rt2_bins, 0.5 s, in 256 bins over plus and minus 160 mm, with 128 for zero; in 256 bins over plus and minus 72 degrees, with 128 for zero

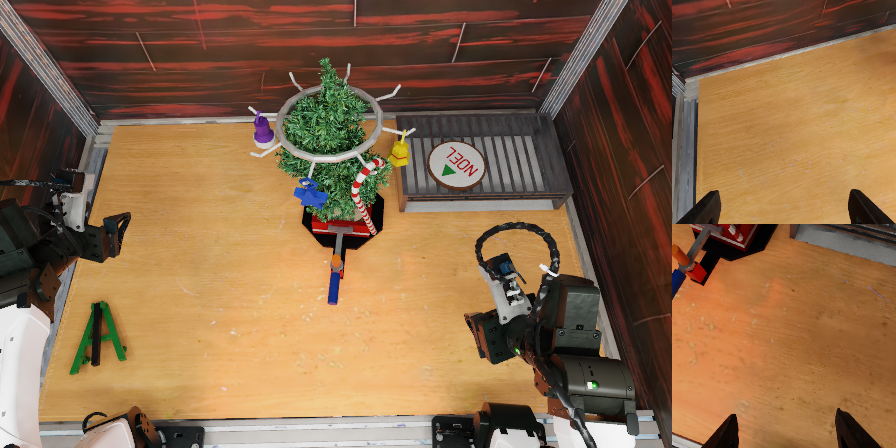R 179 -279 213, 56 20 -80, 33 -94 -1, 58. L 359 353 249, 83 -17 -53, -25 -96 -8, 70. Camera -20 -46 924, 46 0 -89, -2 -100 -2

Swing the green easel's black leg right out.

0 128 128 128 128 128 128 89 64 161 79 135 181 156 135
